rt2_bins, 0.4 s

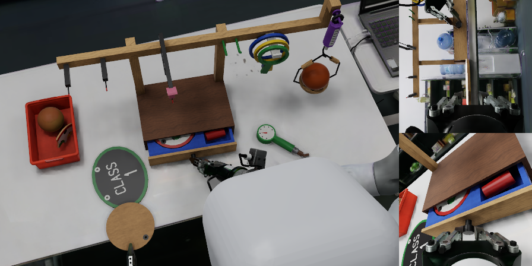R 492 -52 36, 68 44 -58, -6 -76 -64, 21. L 307 173 -3, 98 -18 4, 4 0 -100, 30. Camera -31 79 1314, 42 -12 -90, -27 -96 0

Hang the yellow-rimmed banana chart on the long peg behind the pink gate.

0 86 131 127 128 128 128 255 134 127 129 128 127 127 169
